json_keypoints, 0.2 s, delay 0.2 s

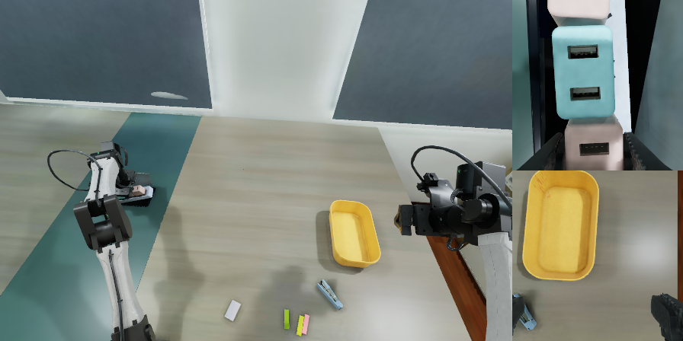R 277 -353 314, 50 -2 -87, 2 -100 3, 81. L 503 556 48, 23 13 -96, 97 8 24, 27. Camera -80 39 838, 69 2 -73, 7 -100 3
{"right": {"points": [217.6, -351.0, 417.8, 276.6, -302.9, 312.1, 278.2, -404.0, 315.5]}, "left": {"points": [474.7, 540.3, 163.5, 525.1, 557.3, 53.5, 480.0, 553.7, 42.1]}}

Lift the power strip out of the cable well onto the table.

{"right": {"points": [217.6, -351.0, 417.8, 276.6, -302.8, 312.2, 278.2, -404.0, 315.5]}, "left": {"points": [471.9, 474.4, 221.0, 505.7, 499.8, 108.2, 486.2, 498.9, 104.0]}}
